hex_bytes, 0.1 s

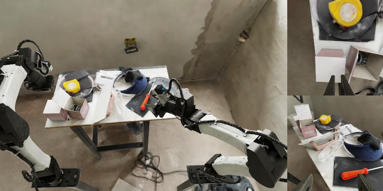R 40 664 424, -79 34 52, 55 1 83, 66. L -458 671 493, 0 97 25, 100 -1 3, 9. Camera 863, 1 83 56, 100 -1 0

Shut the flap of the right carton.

8008008008008008004BF7D18178468187F976AE9C
